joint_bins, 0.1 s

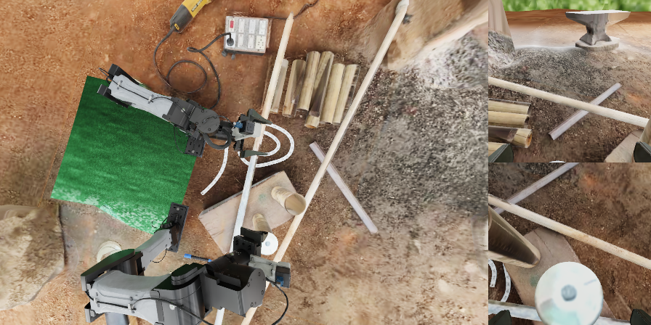R joints 23 89 111 -74 8 11, 346 -97 442, 62 12 -78, 17 -98 -1, 87. L joints -11 36 37 -10 -16 -2, 286 211 405, 99 8 -14, 8 -100 -1, 92. Camera 244 98 957, -1 5 -100, 97 24 0

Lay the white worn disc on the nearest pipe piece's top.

130 120 121 131 130 129 244 128 128 128 128 128 128 255
